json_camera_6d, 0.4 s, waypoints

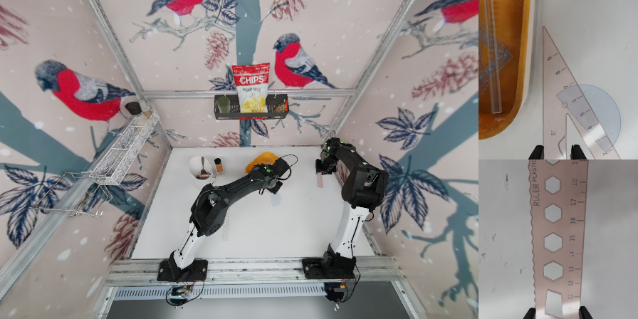R 483 78 888, 5 53 84, 96 20 -18, 30. L 167 131 780, 26 28 92, 75 54 -38, 18. Camera 798, -1 -65 -76
{"right": {"position": [0.483, 0.078, 0.888], "rotation": [0.266, -0.823, 0.502, 0.963, 0.199, -0.184], "gripper": 0.030}, "left": {"position": [0.167, 0.131, 0.780], "rotation": [0.608, -0.791, 0.067, 0.749, 0.543, -0.379], "gripper": 0.018}}

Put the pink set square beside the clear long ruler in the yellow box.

{"right": {"position": [0.483, 0.078, 0.888], "rotation": [0.266, -0.823, 0.502, 0.963, 0.199, -0.184], "gripper": 0.000}, "left": {"position": [0.147, 0.016, 0.887], "rotation": [0.672, -0.718, -0.183, 0.629, 0.684, -0.369], "gripper": 0.004}}
